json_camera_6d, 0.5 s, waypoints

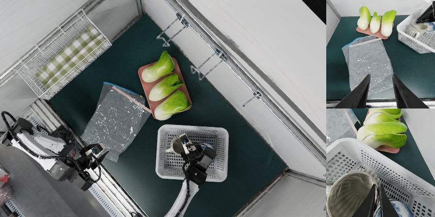R 121 164 1271, -21 -56 80, 88 -47 -9, 10. L -278 186 1189, 59 -43 69, 64 77 -7, 48. Camera 1398, -1 -9 -100
{"right": {"position": [0.121, 0.164, 1.271], "rotation": [-0.424, -0.682, -0.595, 0.880, -0.466, -0.093], "gripper": 0.010}, "left": {"position": [-0.278, 0.186, 1.189], "rotation": [0.495, -0.481, -0.724, 0.640, 0.765, -0.071], "gripper": 0.048}}

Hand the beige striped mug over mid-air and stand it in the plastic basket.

{"right": {"position": [0.121, 0.168, 1.306], "rotation": [-0.395, -0.726, -0.563, 0.888, -0.459, -0.031], "gripper": 0.000}, "left": {"position": [-0.278, 0.186, 1.189], "rotation": [0.495, -0.481, -0.724, 0.639, 0.766, -0.072], "gripper": 0.049}}
